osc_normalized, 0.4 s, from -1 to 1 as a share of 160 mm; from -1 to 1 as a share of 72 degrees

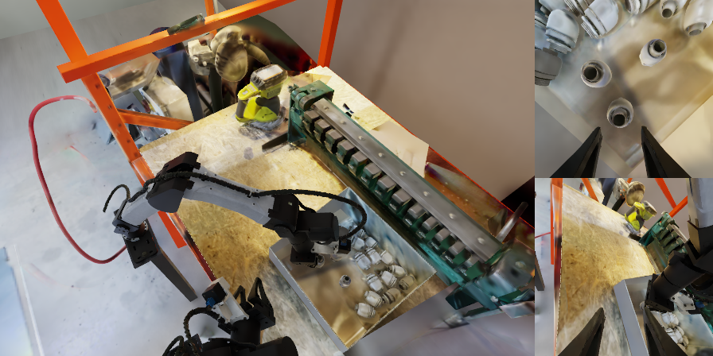R 198 -137 187, 51 77 -38, 78 -23 58, 46. L 399 -127 65, 28 -25 -92, -67 -74 0, 47. Camera 137 -301 875, 30 47 -83, 85 -52 1

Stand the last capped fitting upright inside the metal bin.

[0.000, 0.000, 0.000, 0.000, 0.000, 0.000, 0.00, -0.059, 0.055, 0.237, -0.006, -0.005, -0.001, -0.04]
